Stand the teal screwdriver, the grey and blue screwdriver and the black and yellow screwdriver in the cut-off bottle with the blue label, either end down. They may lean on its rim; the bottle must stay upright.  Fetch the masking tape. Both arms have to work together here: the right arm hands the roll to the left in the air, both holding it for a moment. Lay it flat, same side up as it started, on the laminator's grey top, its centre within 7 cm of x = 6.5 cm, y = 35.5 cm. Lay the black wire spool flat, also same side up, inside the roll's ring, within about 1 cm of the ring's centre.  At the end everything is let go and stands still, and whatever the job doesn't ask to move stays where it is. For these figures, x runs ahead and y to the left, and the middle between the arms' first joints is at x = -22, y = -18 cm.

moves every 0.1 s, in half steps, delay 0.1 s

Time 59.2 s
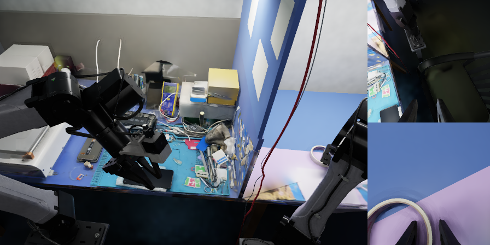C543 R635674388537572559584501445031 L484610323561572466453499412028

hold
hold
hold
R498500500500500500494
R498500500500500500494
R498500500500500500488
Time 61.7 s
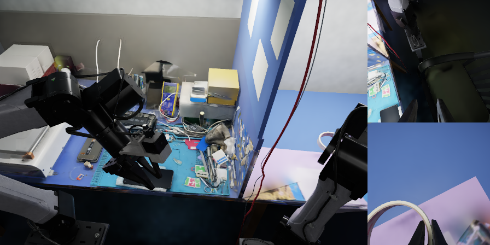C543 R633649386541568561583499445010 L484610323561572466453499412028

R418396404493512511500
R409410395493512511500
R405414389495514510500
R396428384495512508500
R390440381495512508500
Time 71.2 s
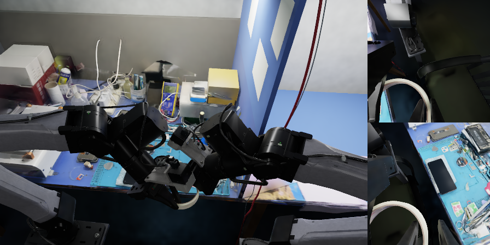C543 R498625338438571532547501588028 L495624317561571466451500413010

R517478491 L502500504
R537458481 L502500504
R556436471 L502500506
R567422464 L502500506
R561440467 L476498526
R556462471495500492500 L448494546502496504500
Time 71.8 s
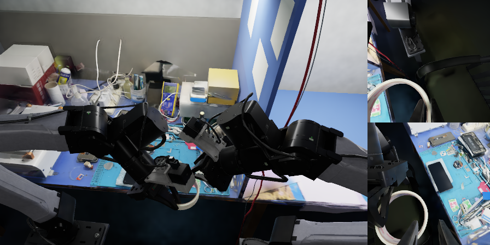C543 R505612334435568534547501588028 L495624317561571466452499412010

R539492481493500491500 L410492582502488506500
R523504488493500491500 L386492600504482506500
R513504491496500494500 L393496609503466510500
R505500492 L411502608503454514500
R503496494 L432502604501444516500
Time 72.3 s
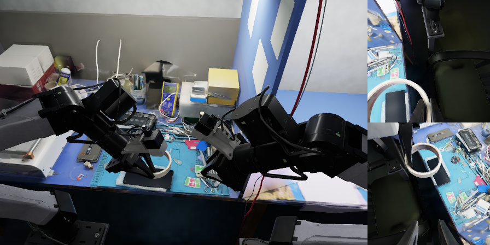C543 R510612333438571533548501588028 L479623338565574482474499404010

R502494496 L445500611503436514500
R502494496 L447500617505428514500
R500496496 L446500623505420514500
L442496627507416511500
L439490635511412509500
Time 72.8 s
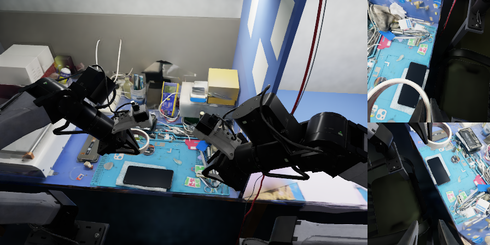C543 R510611332439572533548501588028 L468624358560579508517497401010

L431484640512410505500
L425482641512408503500
L415480639514408501500
L409478638516408501500
L397474635518406501500
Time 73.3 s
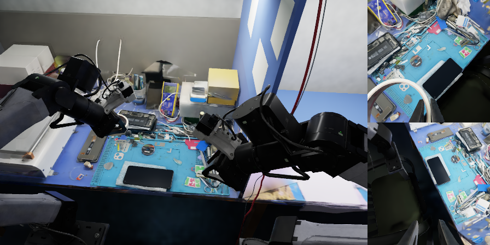C543 R511611332439572533548501588028 L454624379545581538566499424010

L386472632518406501500
L370470627520406500500
L356472622520406502500
L341476612518408504500
L330478602519408506500
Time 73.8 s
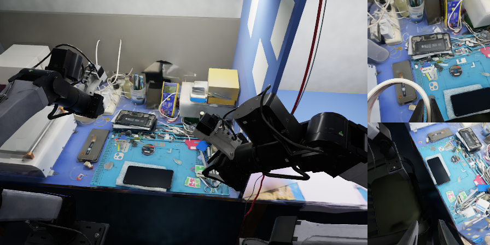C543 R511611332438572533548501588028 L432623398517580558596501471010

L319484589517412509500
L312488576517416511500
L306496560513420513500
L303504546511424515500
L310522532509430515500
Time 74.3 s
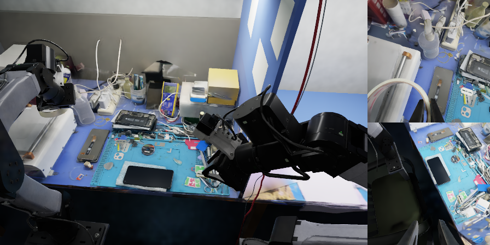C543 R511611332438572533548501587028 L399626409484579559597503524010

L315538519507436515500
L355560514507450515500
L392584509505464516500
L436586505505478514500
L456572508505486512500
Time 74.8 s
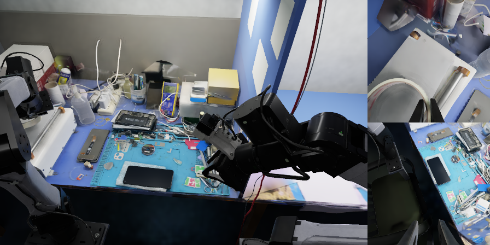C543 R511611332438572533548501588028 L375642410464580549585506552010

L461534511509488513500
L461510513509488513500
L464506507505488512500
L466508503503488510500
L468510499501490510500
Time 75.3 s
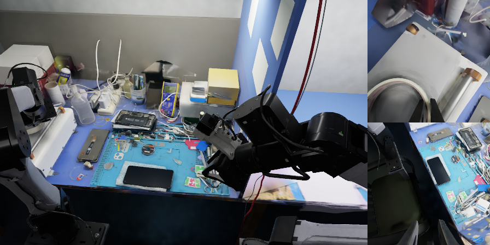C543 R511611332438572533548501588028 L374644411463577552585505553010

L468512497499490510500
L473510494499490508500
L484504497499494506500
L492502497
L496502498
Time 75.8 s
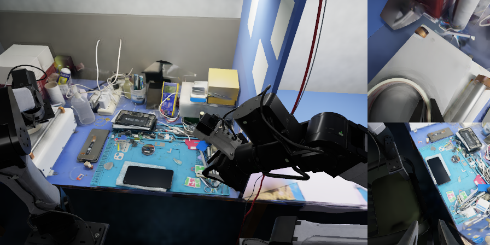C543 R511611332438572533548501588028 L370646411458575550582508557010

hold
hold
L502502500500502498519
L502502500500502498519
L502502500500502498512
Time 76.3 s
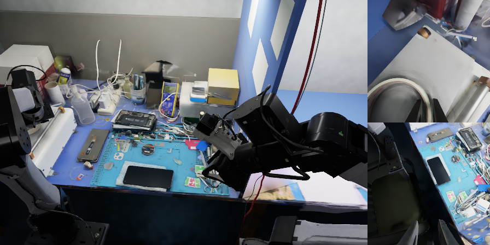C543 R511611332438572533548501588028 L369646411457575550581509558022

L504502500
L504502502
L504502502
L504502502
L504502502
L504500502
L504500502
hold
L506478498500500500535
L505454494500500500535
L545432488496512498517
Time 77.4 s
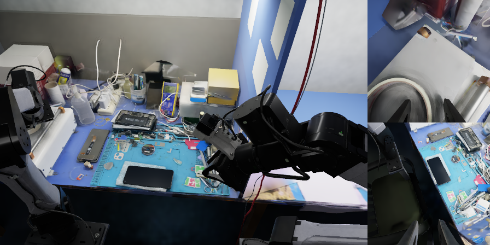C543 R511611332438572533548501588028 L369646411457576550581508557053

L583408487494526499500
L631414487492544497500
L667438486488558497500
L681468479479566494500
L682482473475566494500
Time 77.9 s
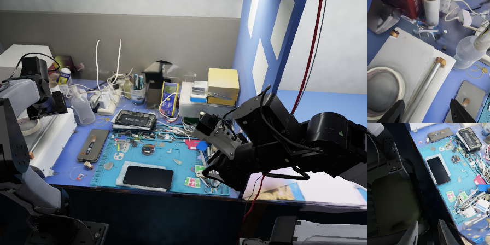C543 R511611332438572533548501588028 L389636411470578554592509538062

L678478473477566494500
L676470473480566496500
L674468474482566496500
L674474474482566496500
L672490470476566496500
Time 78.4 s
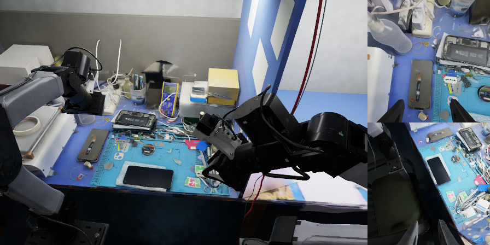C543 R511611332438572533548501588028 L426634409498585552600507493062

L670502466472566498500
L648532444464566505500
L628560423461566509500
L584588419463552513500
L550596428469538515500
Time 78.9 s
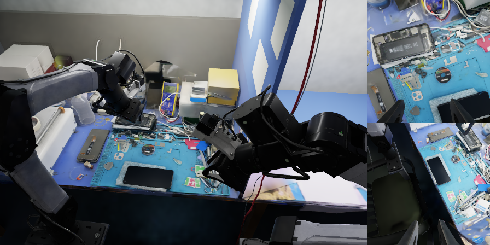C543 R511611332438572533548501588028 L458641403516593533588502452062

L518588448479522512500
L510574471489514507500
L509540489498510500500
L512514497502508498500
L512500497502508498500
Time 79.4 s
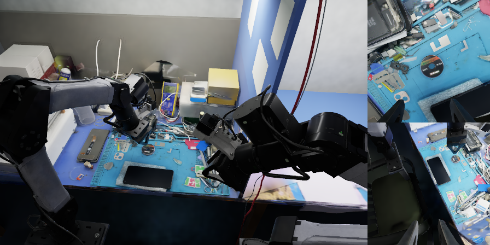C543 R511611332438572533548501588028 L460656396513597520582500443062

L510498495500506500500
L507500491498506500500
L507500489498506500500
L507500489498506500500
L503500490
